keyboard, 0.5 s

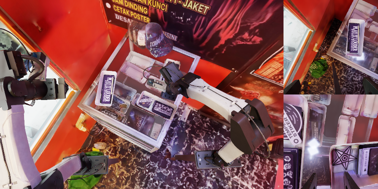R 113 786 312, -17 95 27, 29 -21 93, 42. L -322 553 232, 0 90 43, 100 -1 3, 92. Camera 847, -1 94 35, 100 1 0

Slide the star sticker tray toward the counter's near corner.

R> d1 f14 w3
